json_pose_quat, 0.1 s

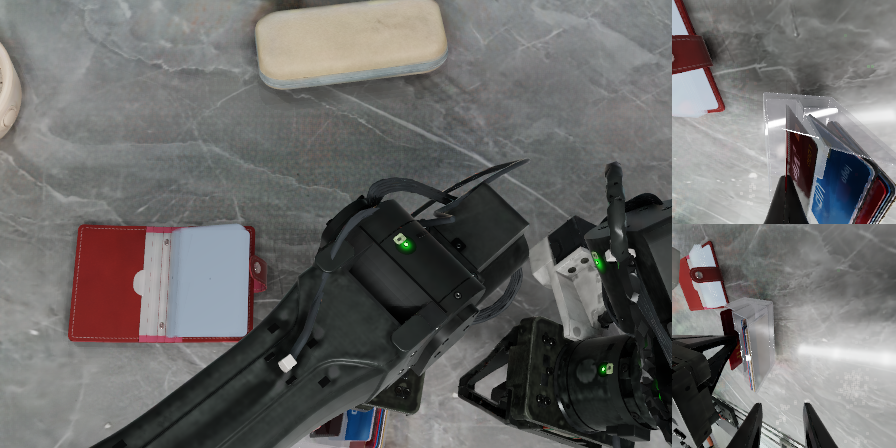R 259 -117 105, 12 56 -82, -20 -80 -57, 31. L 288 -3 62, 4 19 -98, -24 -95 -19, 0. Camera 156 1 752, 34 -2 -94, -6 -100 0
{"right": {"position": [0.259, -0.117, 0.105], "rotation": [0.299, -0.947, 0.114, -0.029], "gripper": 0.031}, "left": {"position": [0.288, -0.003, 0.062], "rotation": [0.097, -0.988, 0.124, -0.008], "gripper": 0.000}}

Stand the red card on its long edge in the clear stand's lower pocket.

{"right": {"position": [0.259, -0.117, 0.104], "rotation": [0.298, -0.947, 0.114, -0.028], "gripper": 0.030}, "left": {"position": [0.286, -0.001, 0.061], "rotation": [0.104, -0.987, 0.124, -0.005]}}
